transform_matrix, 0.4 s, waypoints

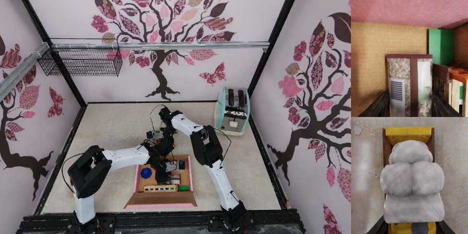R 400 6 15, -6 38 -92, 99 17 0, 53. L 193 -35 22, -18 -38 -91, -98 0 19, 60. Camera -143 -54 879, 65 -2 -76, -3 -100 0
right matrix: -0.154 0.986 -0.064 0.400 0.911 0.167 0.376 0.006 0.381 0.000 -0.924 0.015; gripper: 0.053
left matrix: 0.074 -0.981 -0.179 0.193 -0.923 0.000 -0.384 -0.035 0.377 0.193 -0.906 0.022; gripper: 0.060

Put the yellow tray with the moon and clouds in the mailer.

right matrix: -0.156 0.986 -0.056 0.401 0.913 0.166 0.372 0.006 0.376 0.007 -0.927 0.019; gripper: 0.046
left matrix: 0.079 -0.981 -0.178 0.202 -0.929 -0.008 -0.369 -0.035 0.361 0.194 -0.912 0.038; gripper: 0.061
